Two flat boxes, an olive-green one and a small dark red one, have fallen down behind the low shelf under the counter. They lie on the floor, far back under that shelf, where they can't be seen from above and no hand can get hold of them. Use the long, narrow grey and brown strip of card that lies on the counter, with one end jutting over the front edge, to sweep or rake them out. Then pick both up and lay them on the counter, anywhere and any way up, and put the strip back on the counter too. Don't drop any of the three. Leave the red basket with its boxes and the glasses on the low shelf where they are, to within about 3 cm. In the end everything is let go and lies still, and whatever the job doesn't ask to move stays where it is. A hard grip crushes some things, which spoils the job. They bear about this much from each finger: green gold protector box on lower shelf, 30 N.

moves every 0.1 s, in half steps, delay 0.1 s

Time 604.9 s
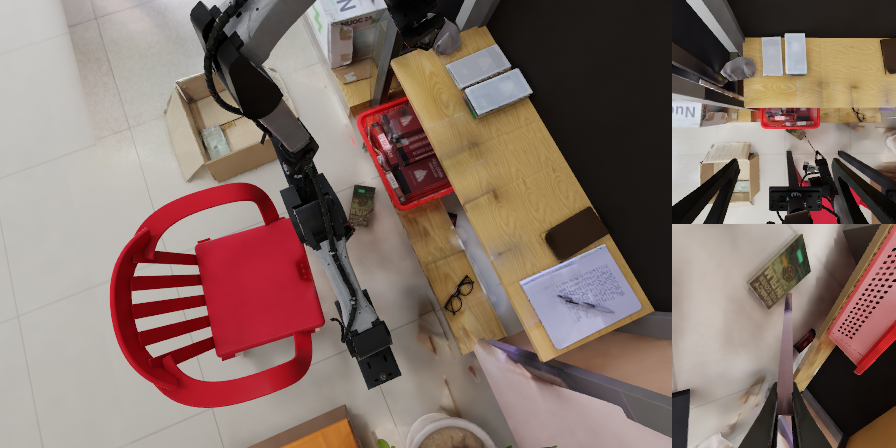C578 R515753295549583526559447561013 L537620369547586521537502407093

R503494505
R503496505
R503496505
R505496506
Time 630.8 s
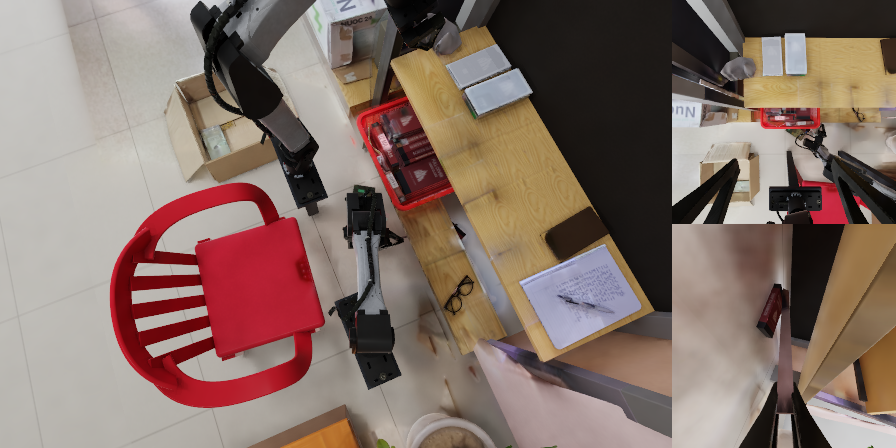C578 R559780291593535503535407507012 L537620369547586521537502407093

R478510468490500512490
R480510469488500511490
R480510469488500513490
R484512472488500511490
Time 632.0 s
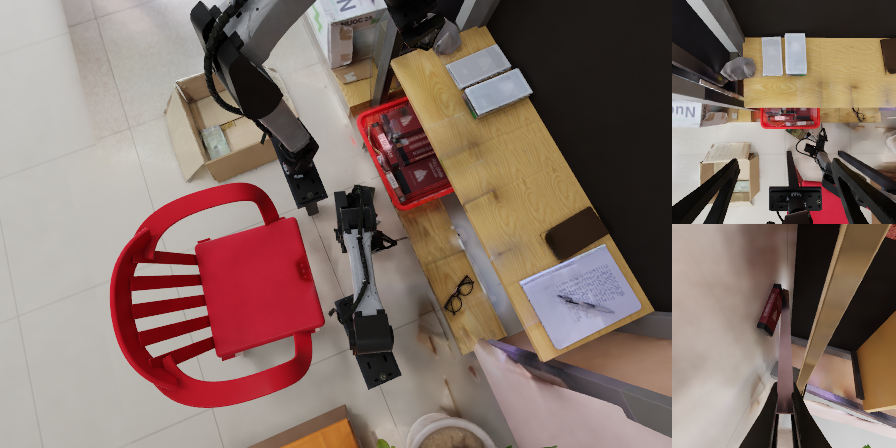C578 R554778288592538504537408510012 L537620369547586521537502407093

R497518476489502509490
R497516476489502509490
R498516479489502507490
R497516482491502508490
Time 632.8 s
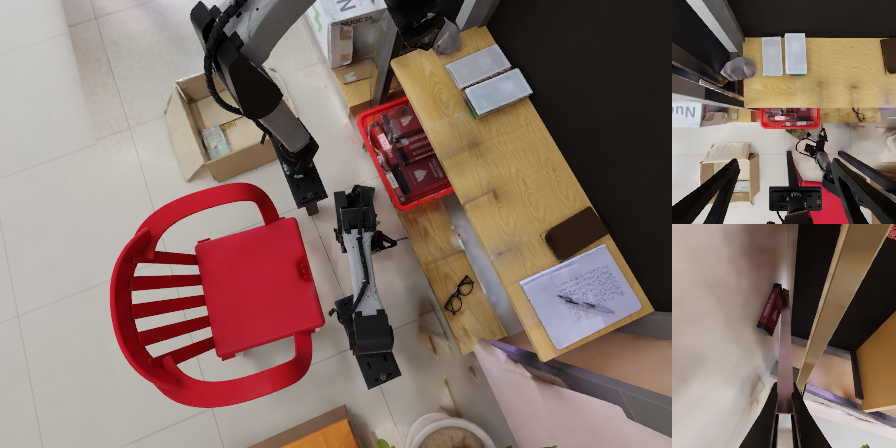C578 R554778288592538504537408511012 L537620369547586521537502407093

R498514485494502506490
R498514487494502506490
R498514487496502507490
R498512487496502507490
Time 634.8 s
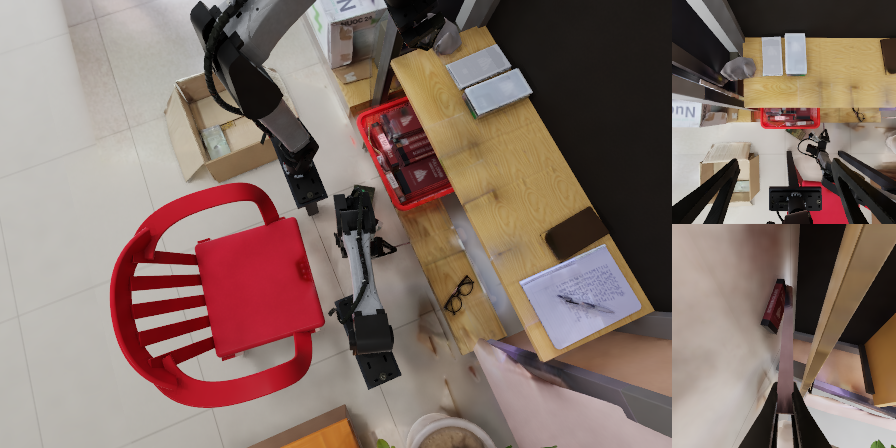C578 R554781282593538502538408506012 L537620369547586521537502407093

R550470507509506469490
R554466508506508473490
R552464508504508474490
R549466511501508475490
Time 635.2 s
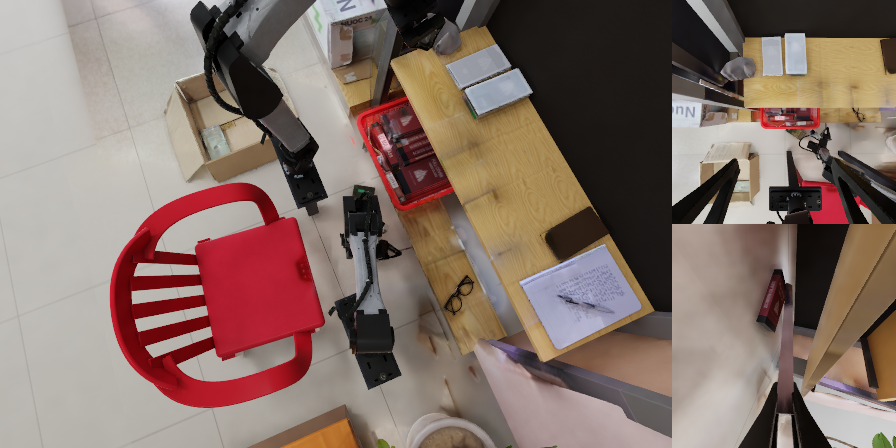C578 R560783279593536495537407503012 L537620369547586521537502407093

R546468514500506479490
R540474514495504484490
R535478515491500489490
R528480519493498489490
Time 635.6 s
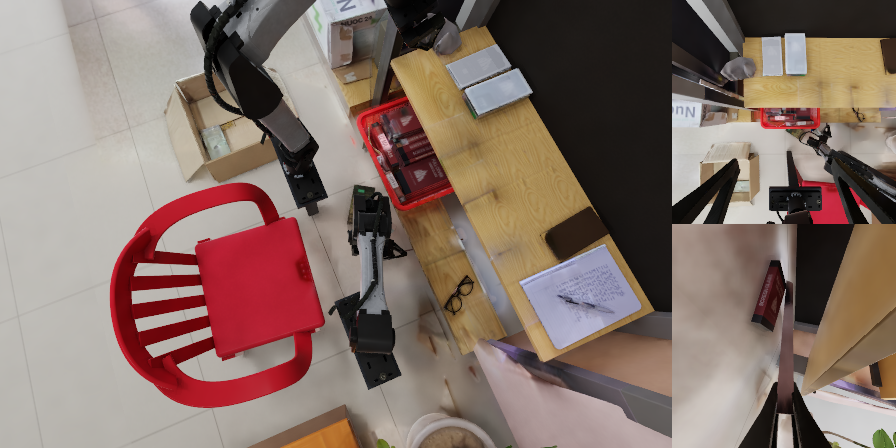C578 R564783279592537490537407502012 L537620369547586521537502407093

R523484520494496492490
R519490519495496494490
R519494519495498496490
R517500520494498498490
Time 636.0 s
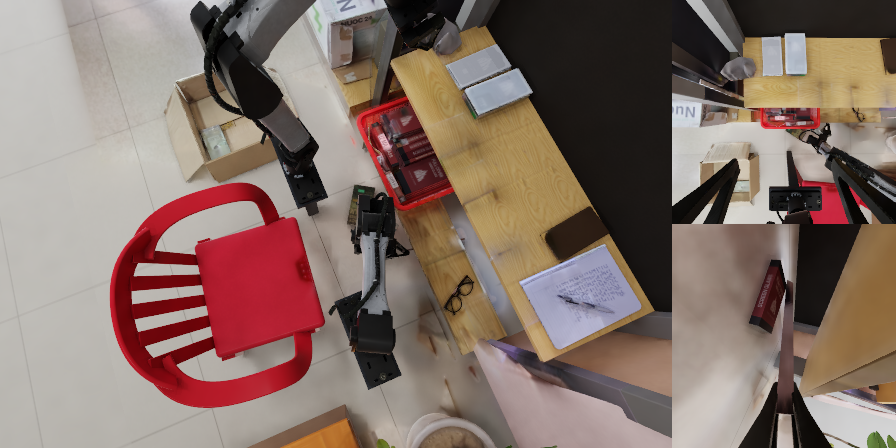C578 R566783280592537489537407505012 L537620369547586521537502407093

R516500515494498500490
R512500510
R506498506
R506498506
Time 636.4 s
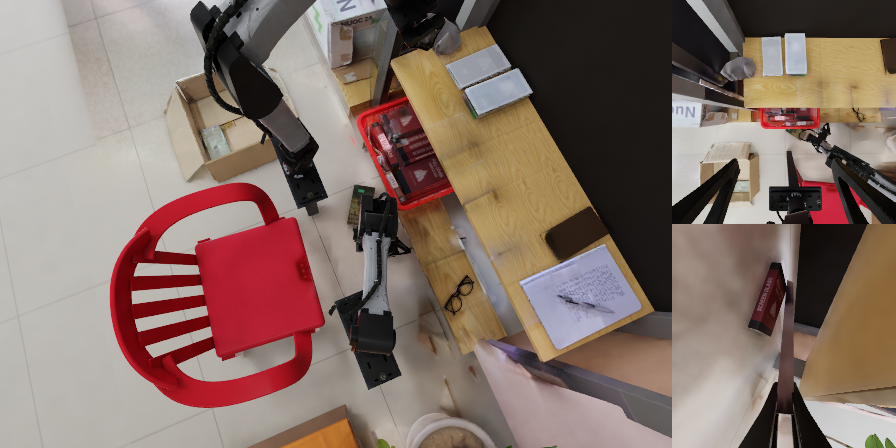C578 R567784282592537488538408506013 L537620369547586521537502407093

R505498504
R505498504
R505498506
R505498506
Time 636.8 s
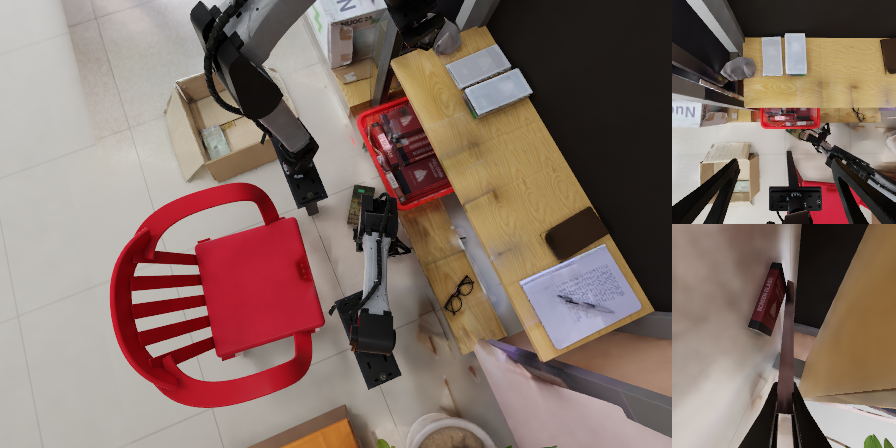C578 R567784282592537488538408507013 L537620369547586521537502407093

R505498506
R501496503
R500494500500498500490
R494490500503500503490
R490486499505502506490
R485480500504504508490
R483474501505506510490
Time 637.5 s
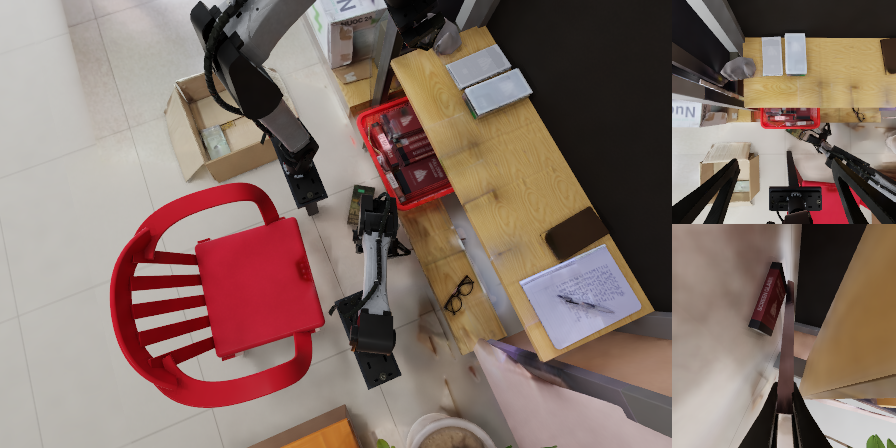C578 R567783280592538488539408505013 L537620369547586521537502407093

R479472502503506511490
R475470501503504511490
R473468500501504511490
R470468501501502511490
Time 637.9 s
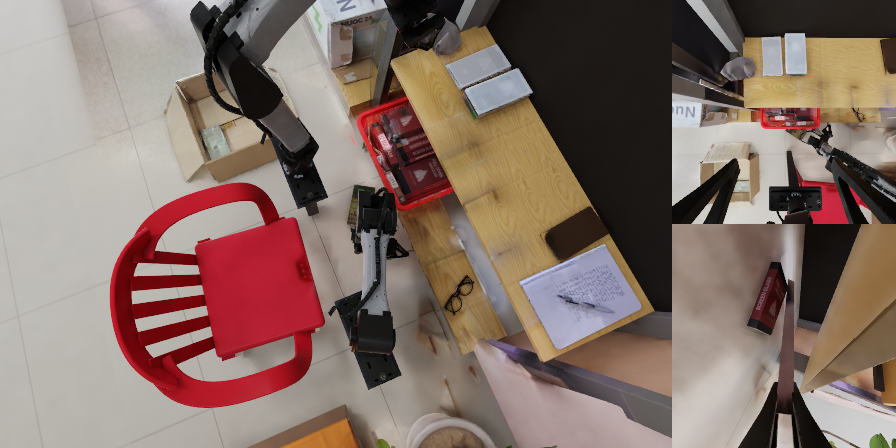C578 R563780278589543486544410504013 L537620369547586521537502407093

R470466503501502511490
R467466504501504511490
R467466506503504511490
R468466509503504511490
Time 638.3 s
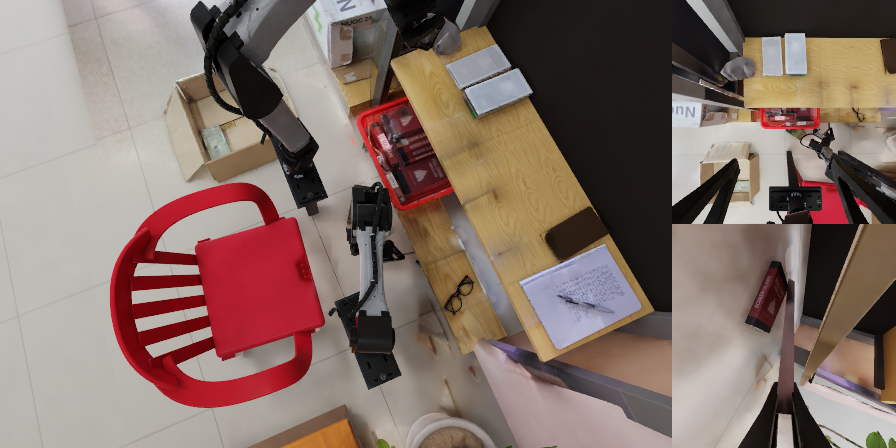C578 R558777275586548484549413505013 L537620369547586521537502407093

R468464509503504511490
R467466511503504511490
R469466513505504512490
R468466515505504510490
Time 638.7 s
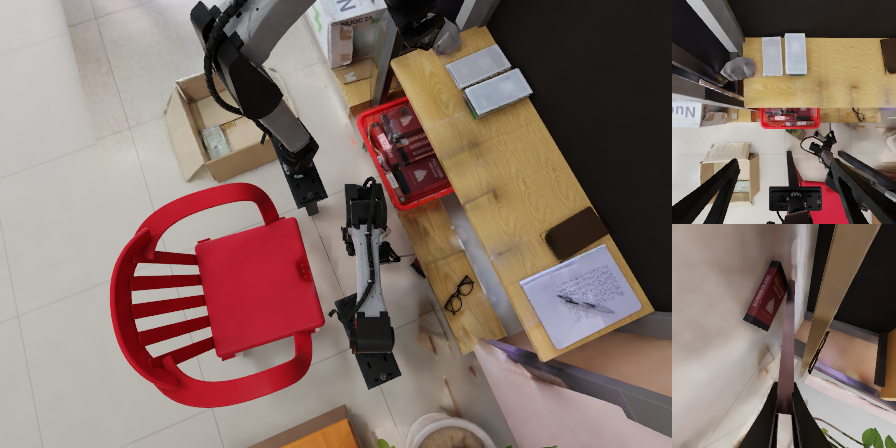C578 R554773272583553481554416507013 L537620369547586521537502407093

R471468518505504510490
R473470521506504508490
R476470522508504509490
R478472525508502509490
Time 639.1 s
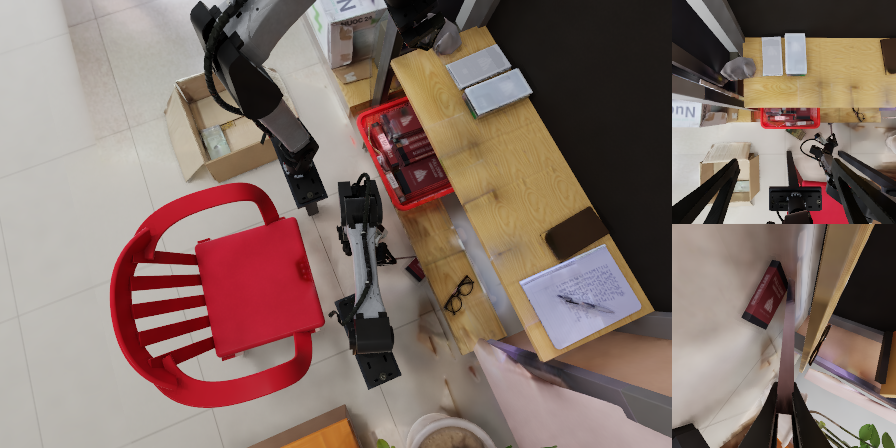C578 R550770270580556478559419507013 L537620369547586521537502407093

R483476528509502505490
R490482532510500503490
R496486534510498501490
R497488537511498499490
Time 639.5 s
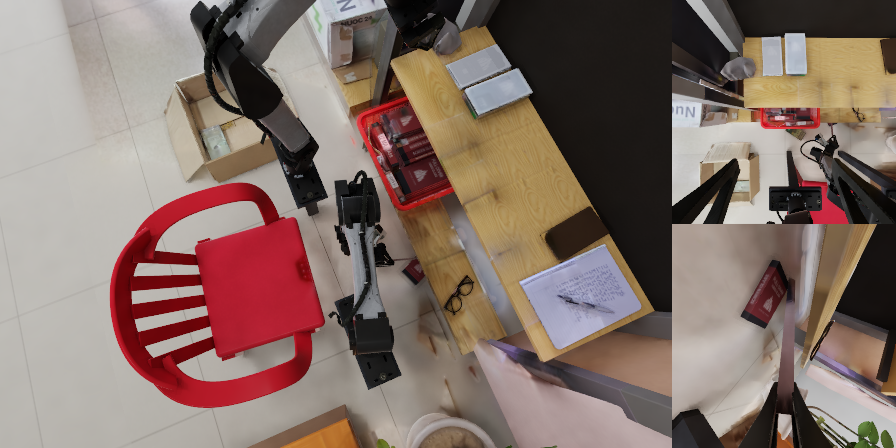C578 R548768269578558476561421507013 L537620369547586521537502407093

R497488537513498500490
R497488537513498500490
R498490535511498499490
R499492535511496497490
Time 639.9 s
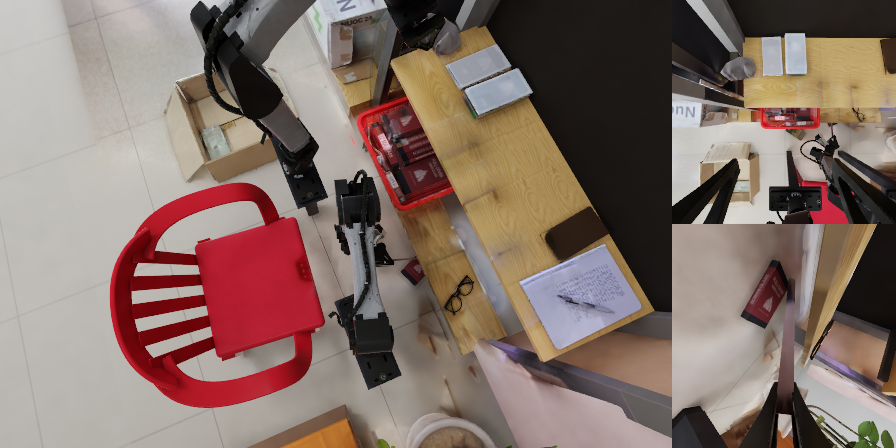C578 R547768270577559476562422506013 L537620369547586521537502407093

R503494530509496497490
R505494525508496494490
R506494521508494494490
R505494516506494494490
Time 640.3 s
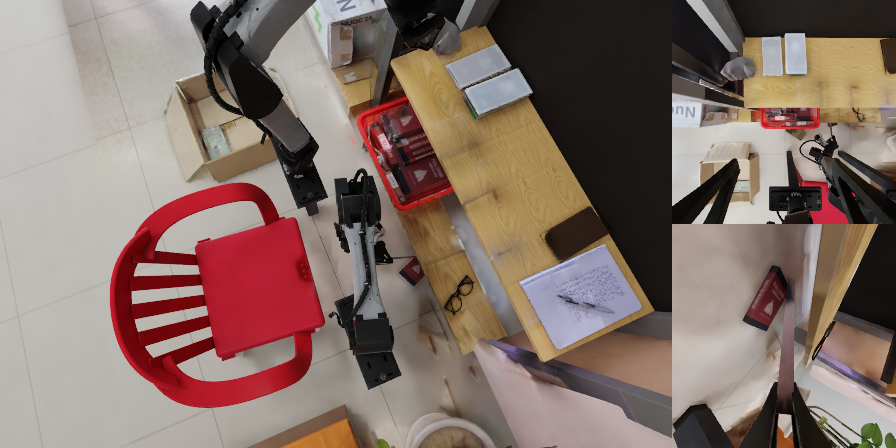C578 R547768271576561476564423504013 L537620369547586521537502407093

R506494514504494493490
R507494517504496493490
R506494514504496493490
R507492513504496493490
R507494511504496493490
R507494511504496493490
R505496510504498495490
R504496508
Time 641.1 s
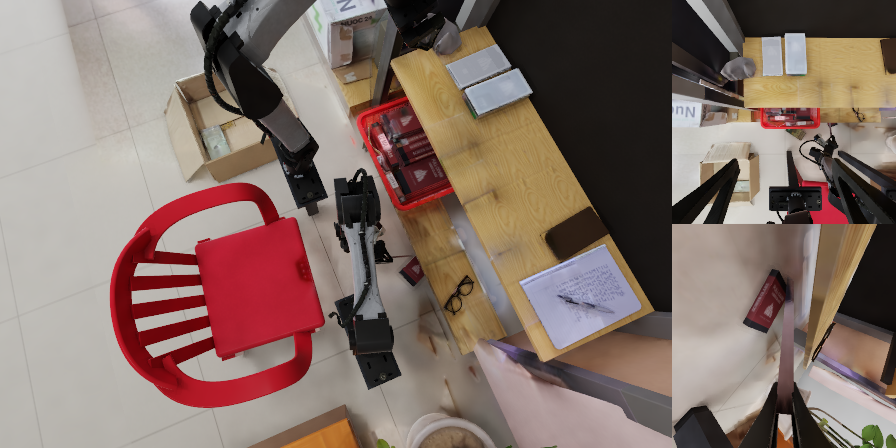C578 R547768272576561478563423504013 L537620369547586521537502407093

R505496504
R504496501
R503496499
R503496497
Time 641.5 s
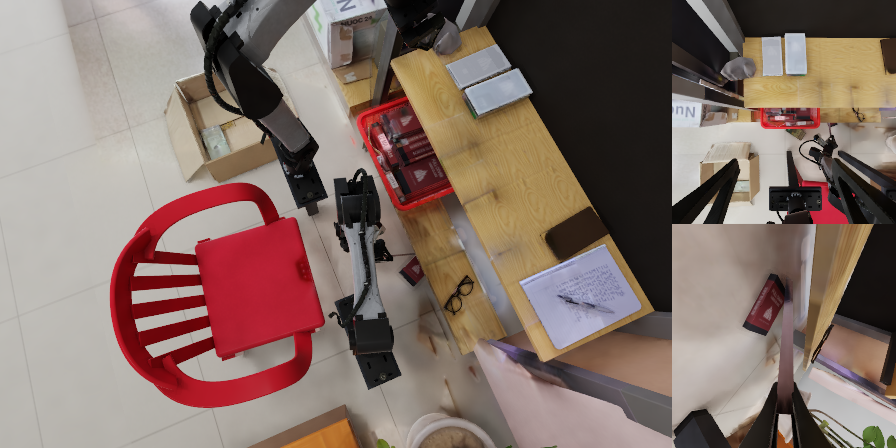C578 R547768273577561479563422504012 L537620369547586521537502407093

R503496497
R503496497
R518496489501506496490
R533494483501510496490
R542494473504516495490
R546494468504520495490
R535490461499518497490
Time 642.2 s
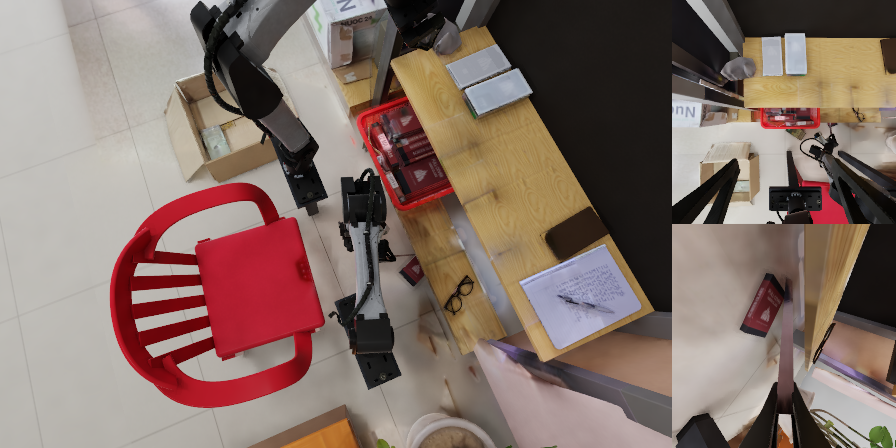C578 R551768272575561476562422497012 L537620369547586521537502407093

R524486462496516499490
R511482466495512503490
R501480471494510506490
R491478474493508508490
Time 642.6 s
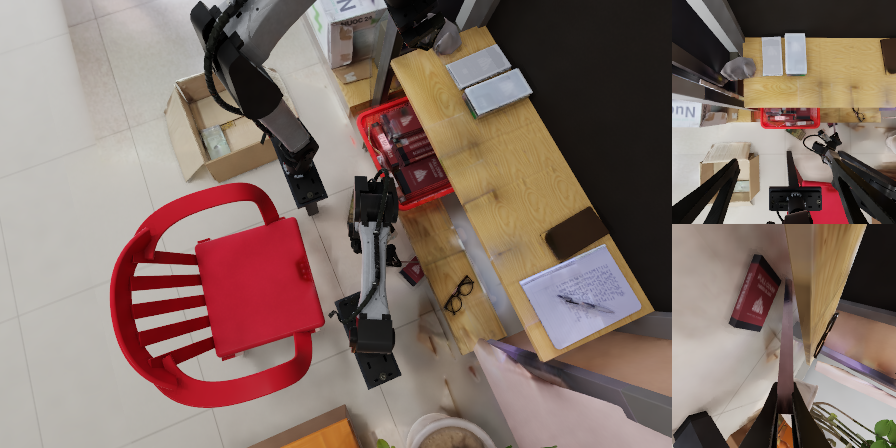C578 R554767268573562470563423494012 L537620369547586521537502407093

R489480476493508508490
R486480479491506510490
R484480478491504510490
R485480481491502508490
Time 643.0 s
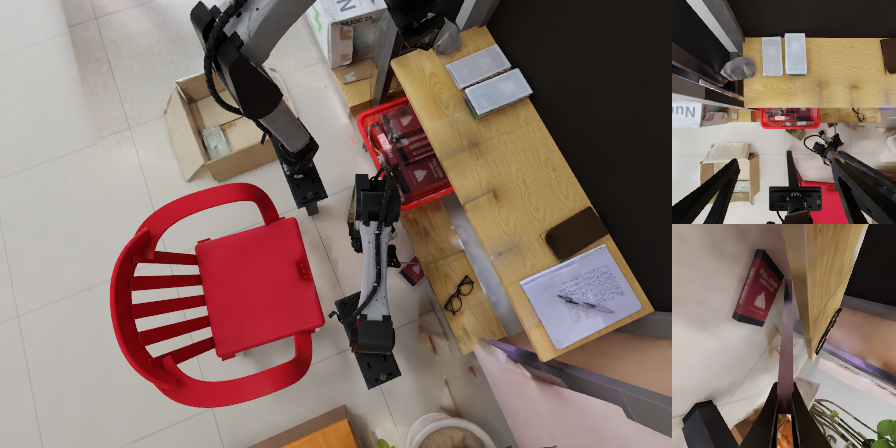C578 R552765267569565469566426491012 L537620369547586521537502407093

R486482485491502508490
R486484490494500506490
R488486490494498506490
R486486491494498506490
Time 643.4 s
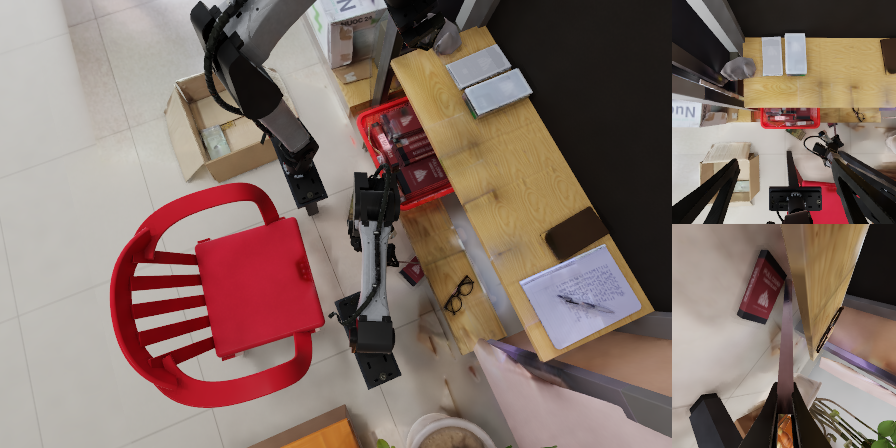C578 R550763268567567469569428491012 L537620369547586521537502407093

R485488493494498506490
R485488495494498506490
R483486495493496508490
R479484493493496510490
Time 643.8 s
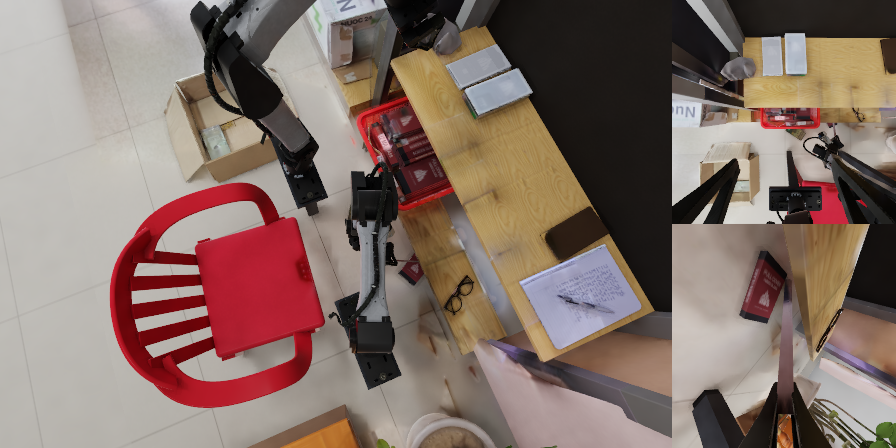C578 R549762269566569471570429492012 L537620369547586521537502407093

R477484493492496512490
R473482494491494514490
R470482495493494517490
R466482494493494517490
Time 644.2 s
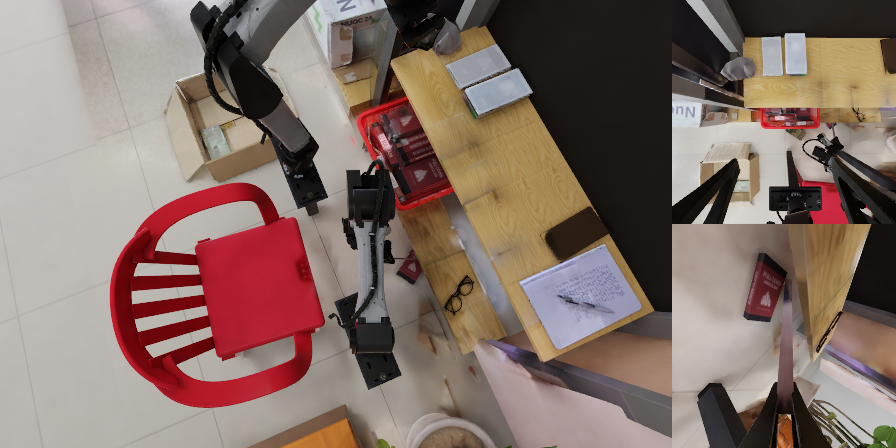C578 R545759271564572473574433495012 L537620369547586521537502407093

R466482494493494517490
R465484491491494516490
R466482489490494518490
R464482487490494518490
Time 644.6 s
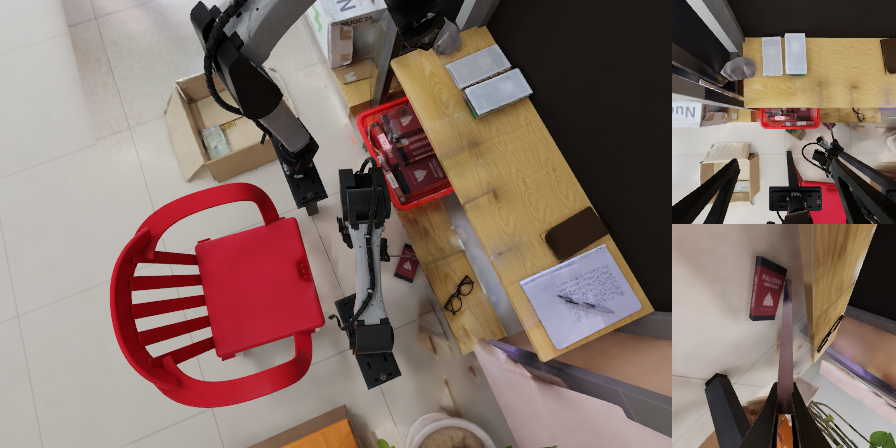C578 R541756272560576475578437498012 L537620369547586521537502407093

R464480482490494520490
R464482481488494519490
R464482481488494519490
R465484479488494519490
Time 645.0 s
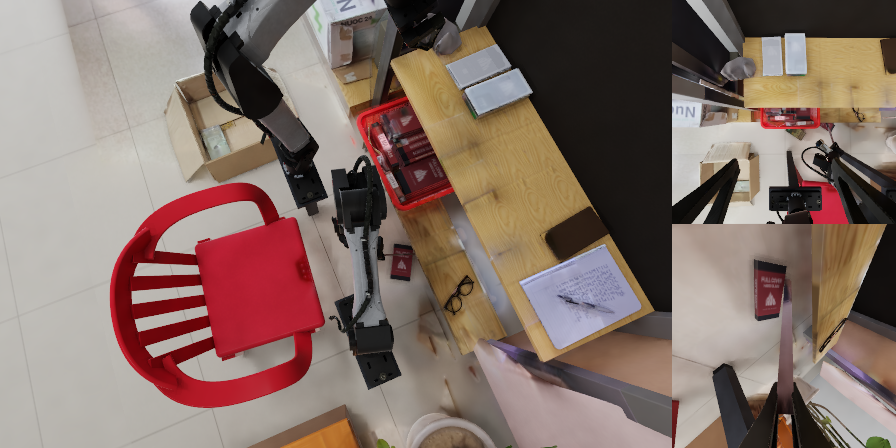C578 R536753273555580477582443502012 L537620369547586521537502407093

R466482475486494519490
R467482473486494519490
R467482471484494518490
R470482470484496518490
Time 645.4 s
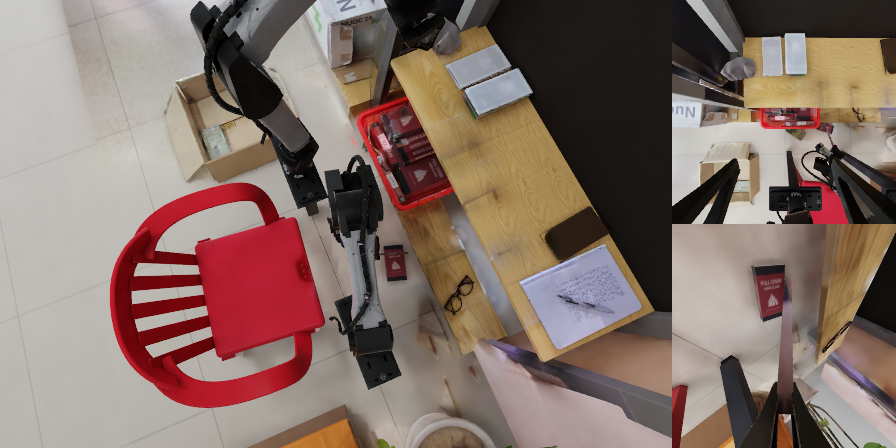C578 R532750272551583478586449506012 L537620369547586521537502407093

R472484470484496518490
R475484467483496516490
R475486465483496516490
R481490467484498512490
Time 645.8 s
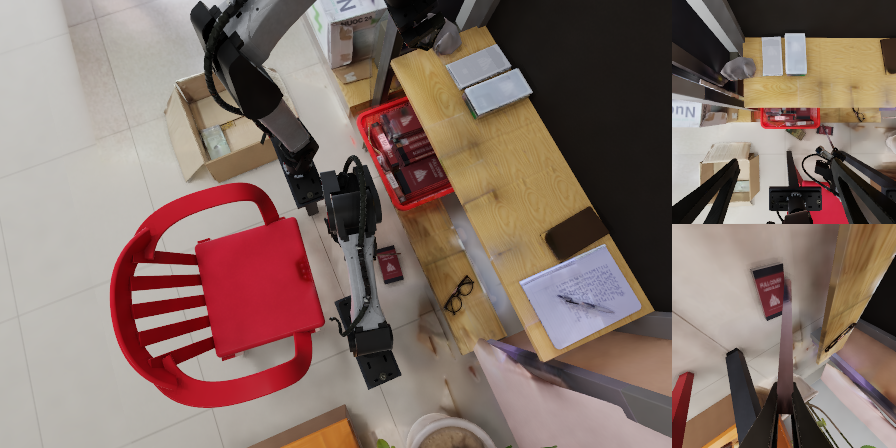C578 R529748271546586477589454510012 L537620369547586521537502407093

R489492469485500508490
R492494470487502507490
R494496471487502507490
R494496471487502507490
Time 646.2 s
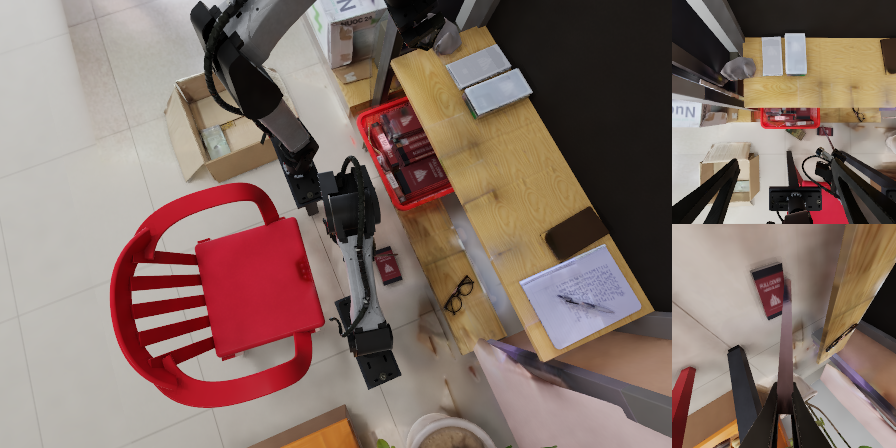C578 R528748271546586477589456511012 L537620369547586521537502407093

R494496473487502507490
R493496475488502505490
R494498479490502505490
R495500482491500503490
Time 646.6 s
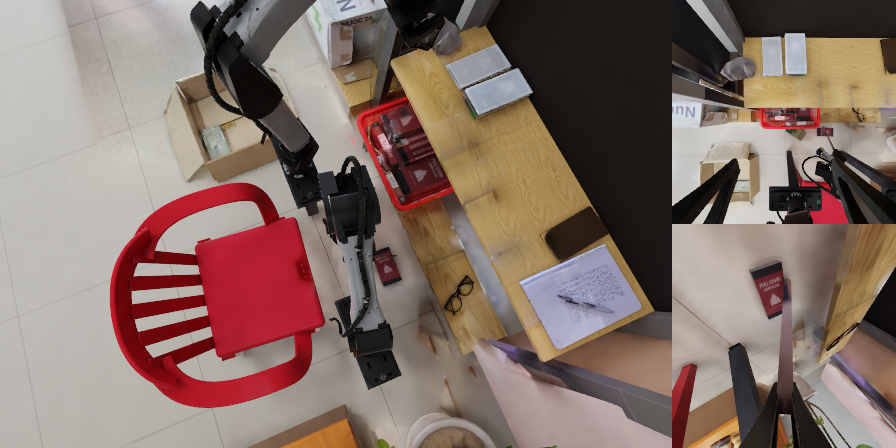C578 R528747270544586475590457511012 L537620369547586521537502407093

R497500484493500502490
R498502487495500503490
R497502489
R499502489
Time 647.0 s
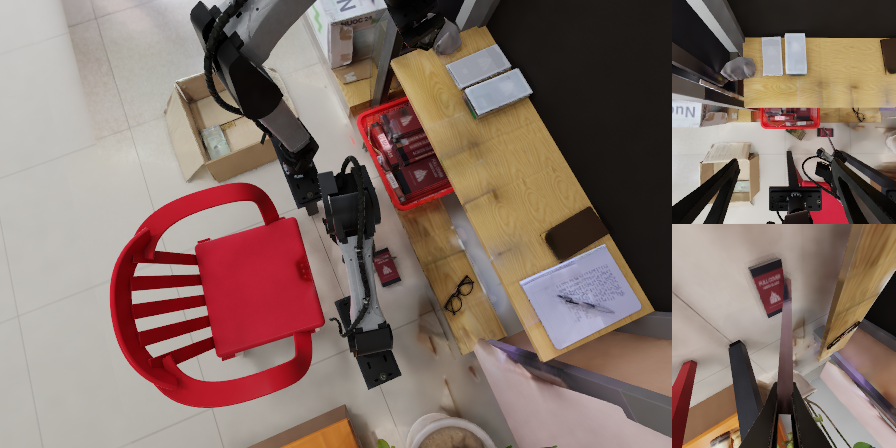C578 R527747270544586474590458512012 L537620369547586521537502407093

R499502491
R499502491
R498502493
R500502494
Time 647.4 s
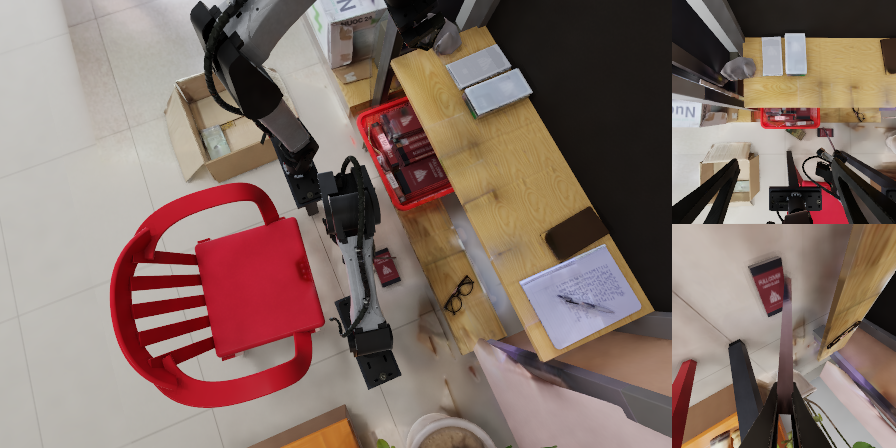C578 R527747269544586474590458512012 L537620369547586521537502407093

R499502496
R499502497
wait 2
R506474502
R513446506
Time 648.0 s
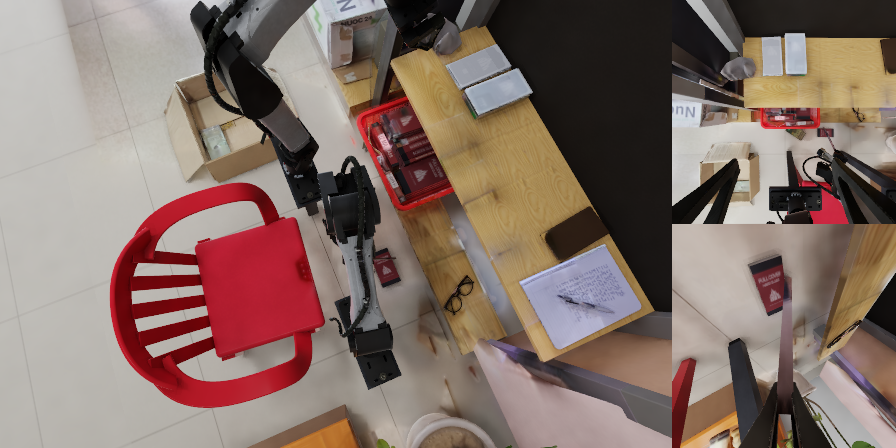C578 R527746268544586473590458513012 L537620369547586521537502407093

R512420510500502500490
R517404526506502494490
R520428538512500487490
R522454536514498483490
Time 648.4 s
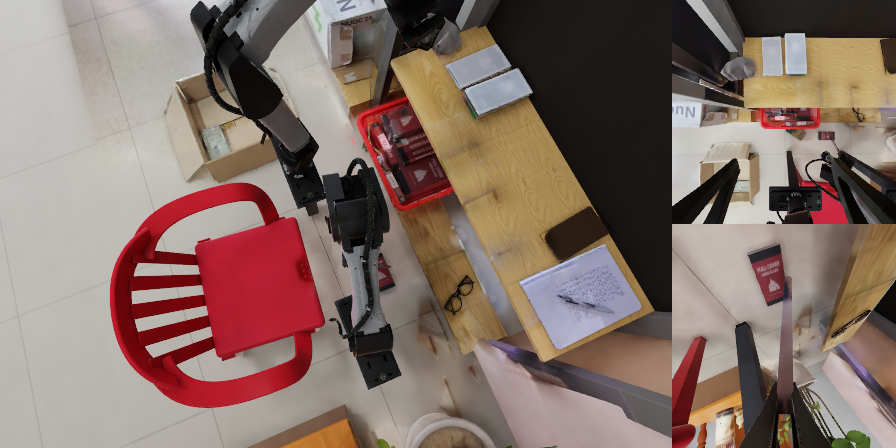C578 R525735266535588467594467512012 L537620369547586521537502407093

R527478527510496482490
R528484525510496480490
R528486530512496481490
R528488532514496481490
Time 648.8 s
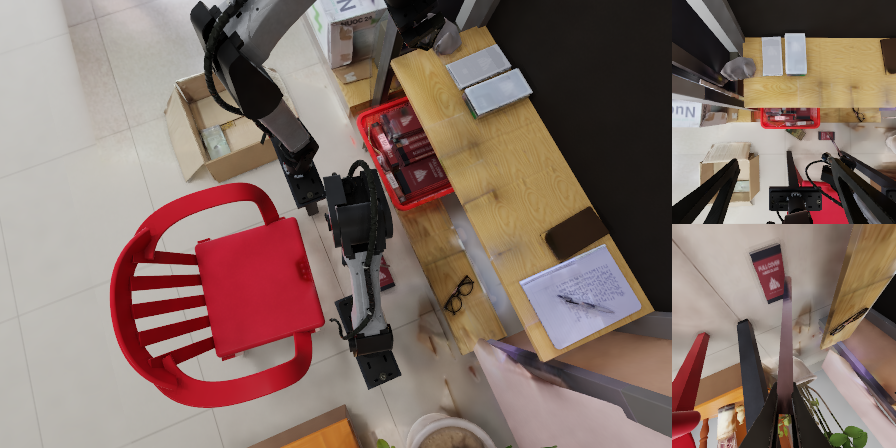C578 R525734265535587466594468512012 L537620369547586521537502407093

R528488532514496481490
R526488531514496481490
R522490530514496483490
R518494524510496486490
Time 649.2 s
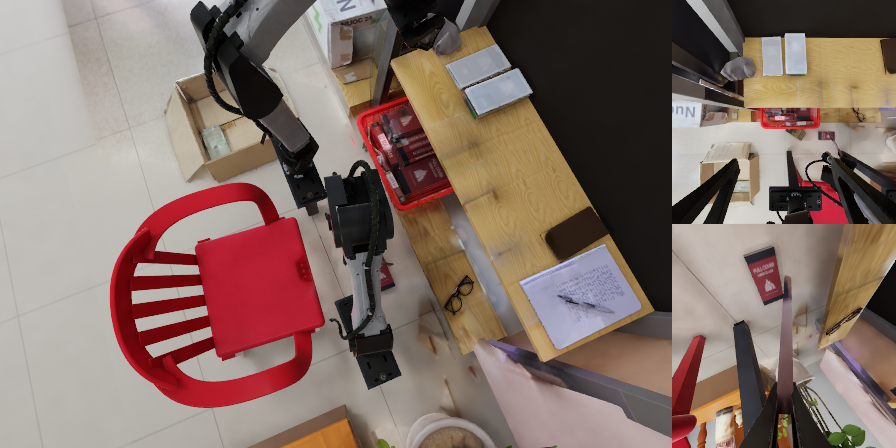C578 R527733266539587468592463512012 L537620369547586521537502407093

R513496519507498492490
R507498511504498495490
R503500505
hold
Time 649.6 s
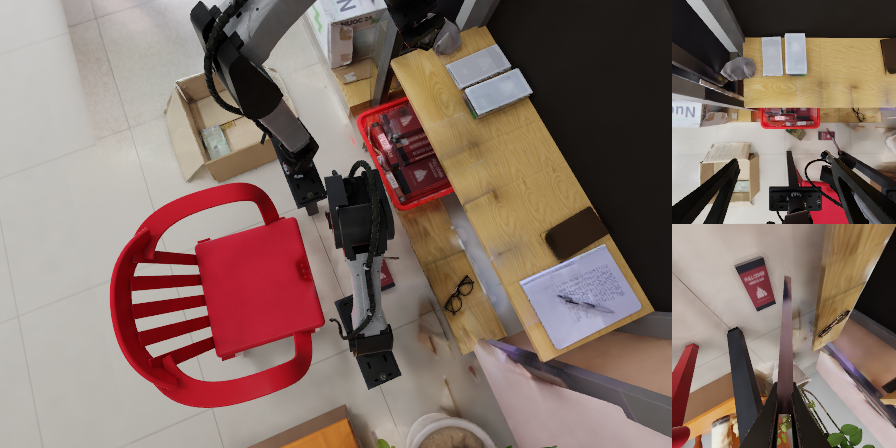C578 R529733269543586471590459512012 L537620369547586521537502407093

hold
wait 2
R504498480498498499490
R510494461495494496490
R502466446488486490490
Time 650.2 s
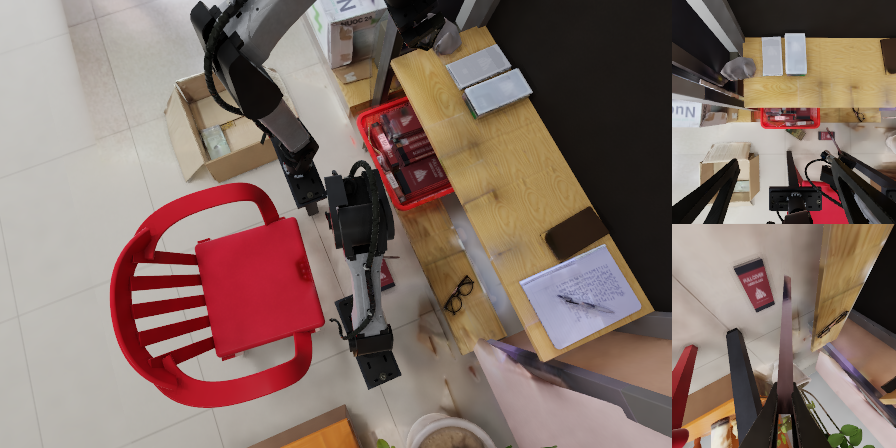C578 R529733267543586472590459512012 L537620369547586521537502407093

R492440445483480486490
R471408458483472480490
R460386460481468473490
R474384463486470464490
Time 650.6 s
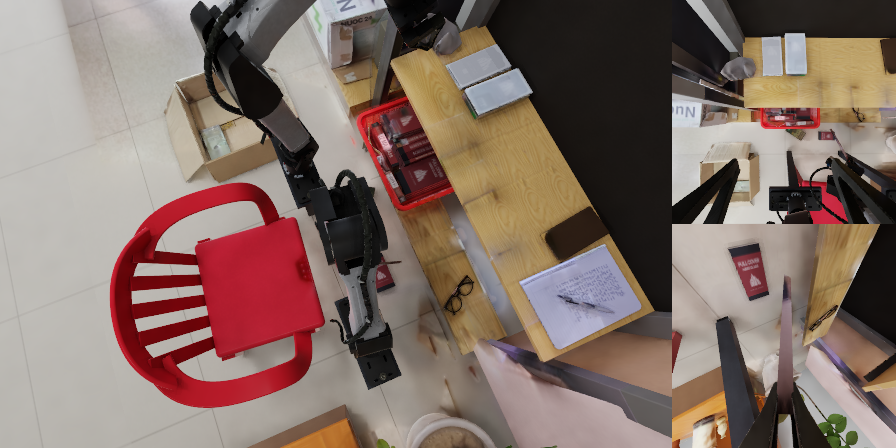C578 R524722263552582477584453526012 L537620369547586521537502407093

R494390465493474456490
R518406476504480453490
R526418489512480454490
R529428501520478456490
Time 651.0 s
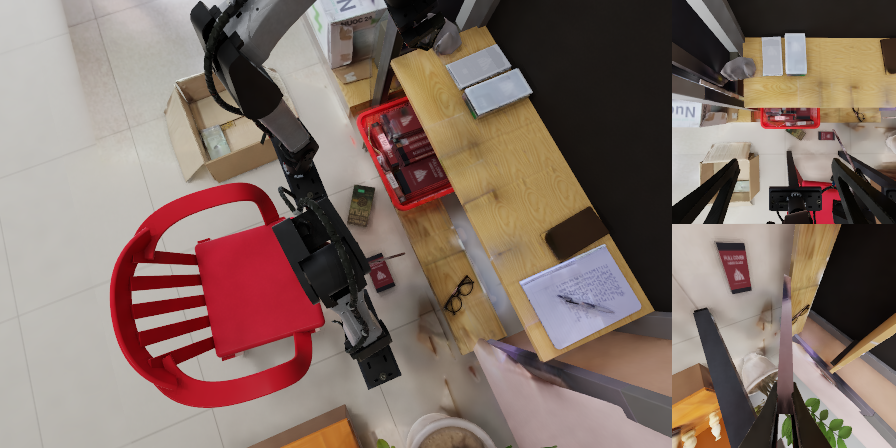C578 R521709262569572488571438535012 L537620369547586521537502407093

R525434506523474459490
R521438513526472462490
R517442520528470465490
R509450526530466470490
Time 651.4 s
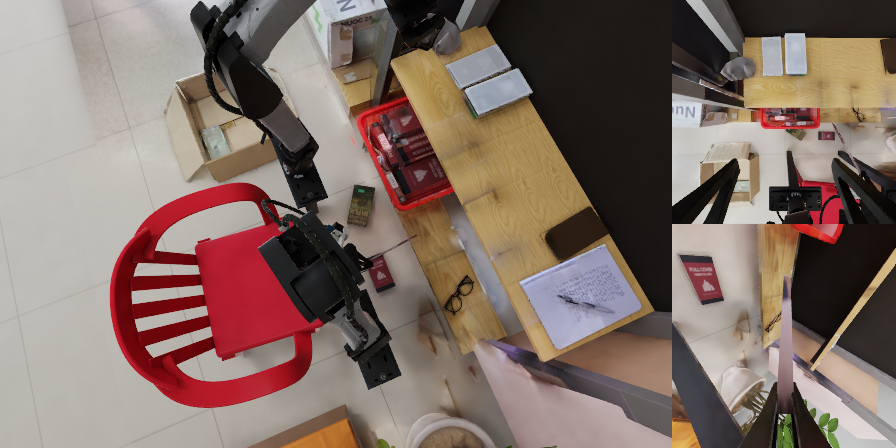C578 R523702264579560508555423533012 L537620369547586521537502407093

R503454530529462473490
R494460534530460478490
R486464540533460483490
R478470543535458488490
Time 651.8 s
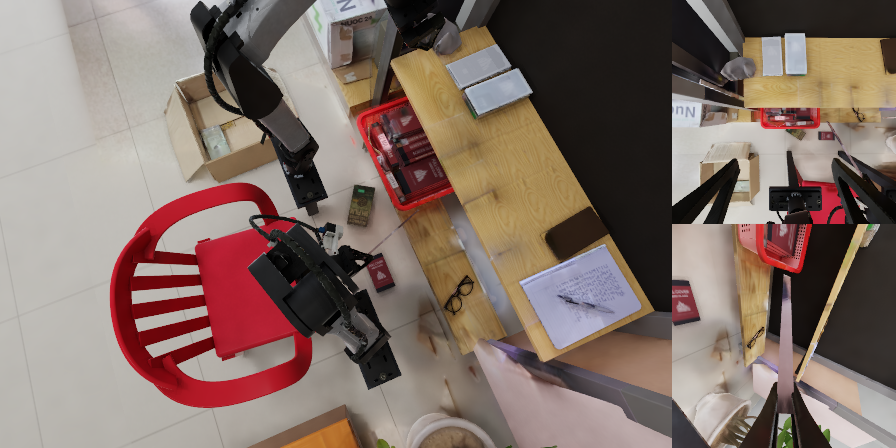C578 R522697268581549531541414530012 L537620369547586521537502407093

R474472544538458491490
R473472546542462494490
R470472549545464495490
R473470548549470498490
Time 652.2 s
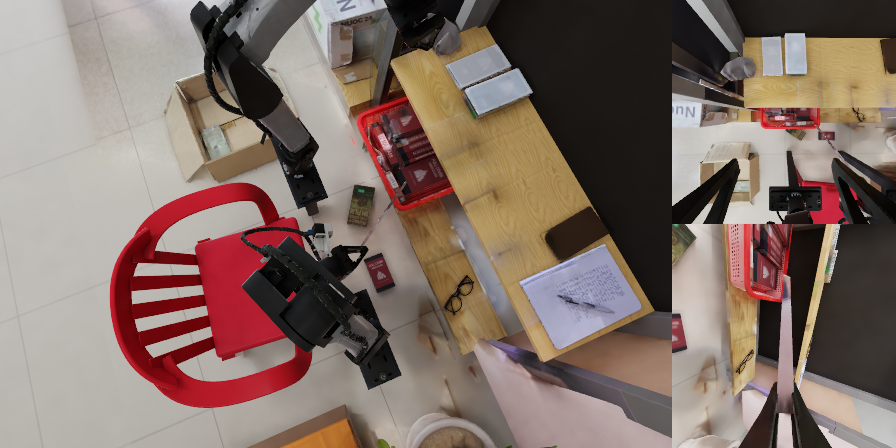C578 R518694274574540554534408521012 L537620369547586521537502407093

R475466547552474501490
R482464545556484507490
R488462545558490510490
R500466542559500512490
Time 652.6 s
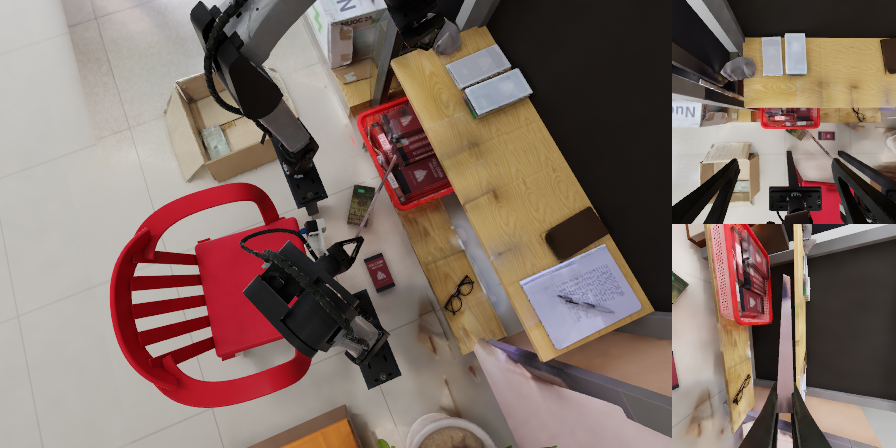C578 R515690280567527569535406503012 L537620369547586521537502407093

R509466538557506513490
R518470537555512517490
R522474536553514518490
R526476537552518520490
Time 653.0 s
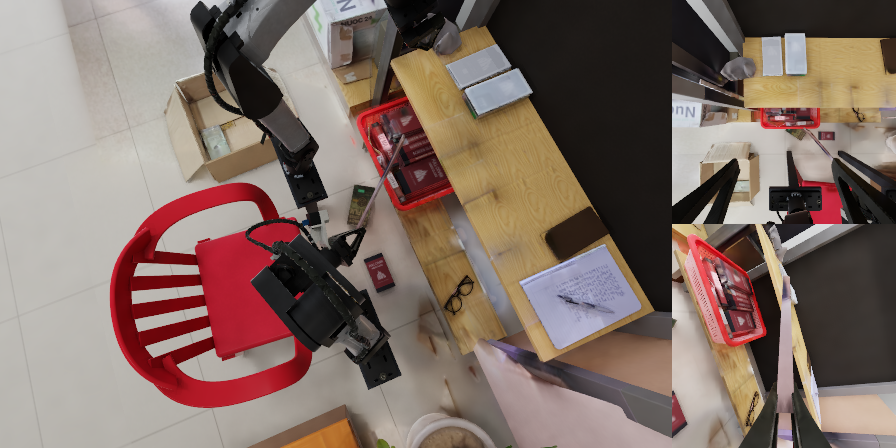C578 R518687286570516569542412478012 L537620369547586521537502407093

R531478535548522521490
R535482536545524522490
R537486537543526522490
R540488540542528526490
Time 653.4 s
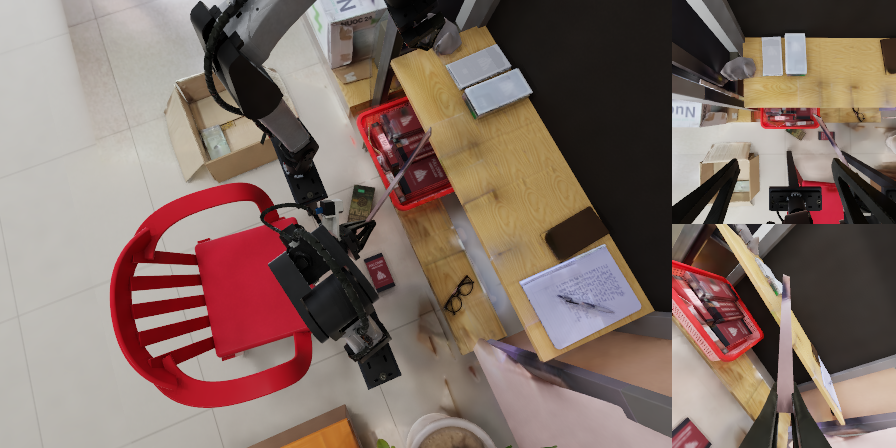C578 R525686290578512561547424455012 L537620369547586521537502407093

R544490541540528525490
R550494543540528527490
R552500541539528531490
R555504546538526533490
